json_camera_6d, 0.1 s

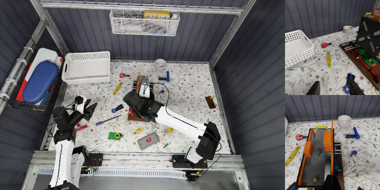R 15 -15 845, 10 -51 85, 99 11 -5, 3. L -281 44 860, 51 -60 62, 85 47 -24, 42. Camera 981, 2 -48 -88
{"right": {"position": [0.015, -0.015, 0.845], "rotation": [0.072, -0.853, -0.518, 0.993, 0.111, -0.046], "gripper": 0.003}, "left": {"position": [-0.281, 0.044, 0.860], "rotation": [0.140, -0.648, -0.749, 0.851, 0.465, -0.244], "gripper": 0.042}}

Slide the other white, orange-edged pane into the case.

{"right": {"position": [0.015, -0.012, 0.853], "rotation": [0.066, -0.857, -0.512, 0.994, 0.101, -0.041], "gripper": 0.000}, "left": {"position": [-0.282, 0.044, 0.860], "rotation": [0.141, -0.647, -0.749, 0.851, 0.465, -0.242], "gripper": 0.042}}
